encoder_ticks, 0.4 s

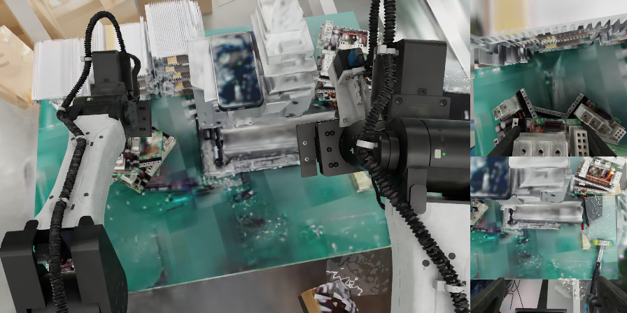R joints -12 76 98 -83 -7 -11, 275 -195 318, 50 1 -87, 1 -100 -1, 94. L joints -5 111 89 -40 -11 4, 478 146 125, 48 14 -86, -6 -98 -20, 62. Camera 62 -15 802, 40 -7 -91, -16 -99 0
1908,2913,3168,1100,1966,1923,94,1997,3308,3058,1596,1926,2096,62

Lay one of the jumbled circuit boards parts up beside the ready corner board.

1908,2913,3168,1100,1966,1923,94,2012,3118,2978,1565,1947,2095,47
